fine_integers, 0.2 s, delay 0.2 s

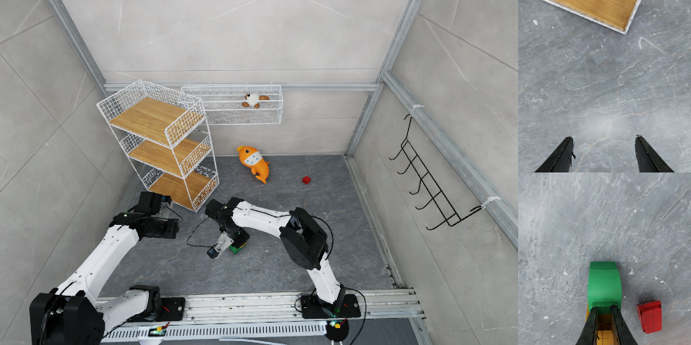R 218 32 67, 2 3 -100, 73 69 3, 11. L 246 281 125, 37 -4 -93, -9 -100 0, 56. Camera -135 -50 904, 65 -1 -76, -2 -100 0
21783,3185,6717,12389,28821,501,1092,24648,28050,12545,30603,-1364,5912,5623

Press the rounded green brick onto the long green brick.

21266,1682,4374,12446,28852,-1516,1040,24658,28032,12568,30586,-1381,5911,5660
